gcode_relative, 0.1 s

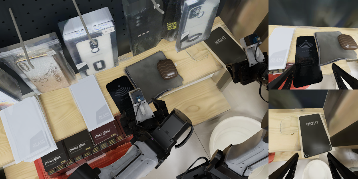R 276 -492 34, 72 -5 -70, -5 -100 2, 76. L 269 -121 41, 80 -8 -59, -4 -100 8, 93. Camera 51 -4 801, 34 -15 -93, -41 -91 0

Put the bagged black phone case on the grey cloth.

T1 G91 G1 X0.2 Y1.7 Z1.7 A-0.3 B-0.2 C0.2 S76.1
T2 G91 G1 X-1.7 Y-0.6 Z0.6 A-0.3 B0.2 C0.6 S94.6
